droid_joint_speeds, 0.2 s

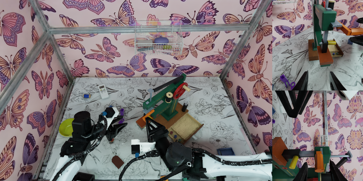R joints 78 74 41 33 52 -88, 202 27 295, 89 45 -1, 2 -2 100, 37. L joints -10 44 32 -11 46 16, 235 140 250, 51 -82 -25, -85 -53 1, 38. Camera -108 70 880, 64 1 -77, 0 -100 -2

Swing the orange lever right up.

[-0.05, 0.04, 0.04, 0.01, -0.04, 0.00, 0.59, 0.00, 0.00, 0.00, 0.00, 0.00, 0.00, 0.60]
